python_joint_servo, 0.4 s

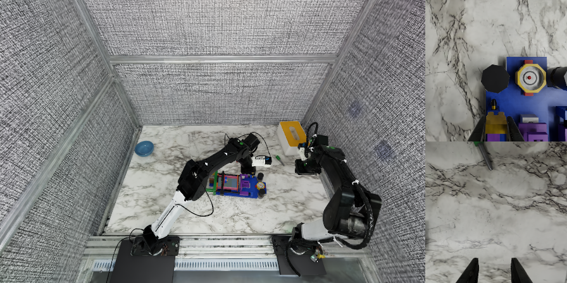R joints -15 85 65 -56 -4 -15, 301 -373 132, 26 0 -97, 0 -100 0, 32. L joints -48 142 132 -60 21 43, 323 -153 89, -7 -47 -88, -99 10 2, 19. Camera -138 52 897, 64 0 -77, 0 -100 -1
right.servo_j([-0.257, 1.476, 1.142, -0.979, -0.071, -0.254])
right.gripper.move(0.032)
left.servo_j([-0.844, 2.487, 2.310, -1.054, 0.368, 0.755])
left.gripper.move(0.019)

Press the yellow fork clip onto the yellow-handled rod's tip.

left.servo_j([-0.842, 2.491, 2.306, -1.035, 0.366, 0.745])
left.gripper.move(0.016)
